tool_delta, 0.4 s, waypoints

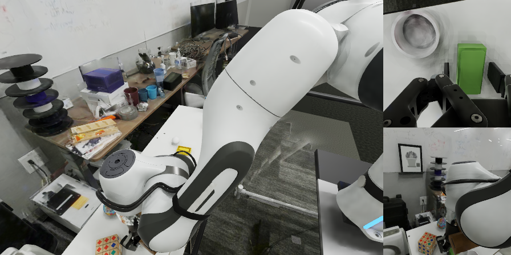R -136 614 227, 1 100 0, -50 1 -86, 53. Camera 633, 0 63 77, 100 0 0

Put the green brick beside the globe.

R499501503499499500476
